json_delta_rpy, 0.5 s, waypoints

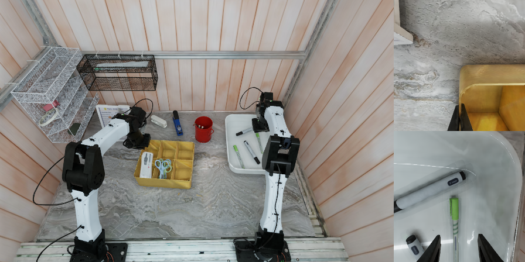R 537 -403 74, 27 -15 -95, -1 -99 15, 45. L 439 199 73, 19 -3 -98, -9 -100 1, 3. Camera -124 -59 878, 64 -1 -77, -1 -100 0

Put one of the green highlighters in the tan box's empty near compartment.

{"right": {"position": {"x": 21.1, "y": 2.1, "z": -53.7}, "rotation": {"roll": 2.1, "pitch": 1.5, "yaw": 1.4}, "grip": 0.47}, "left": {"position": {"x": -5.7, "y": 1.1, "z": -4.0}, "rotation": {"roll": 0.9, "pitch": 1.1, "yaw": -0.5}, "grip": 0.00}}
